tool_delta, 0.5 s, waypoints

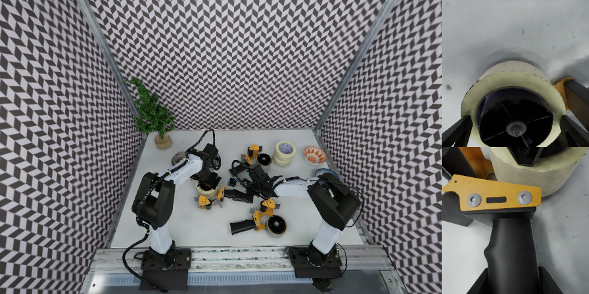R 66 848 384, -67 73 10, 14 0 99, 46. L -74 807 430, 6 99 10, 88 0 -47, 91. Camera 881, -1 78 63, 100 1 0

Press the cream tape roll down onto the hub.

R500500500500500500526 L477499520500489498501
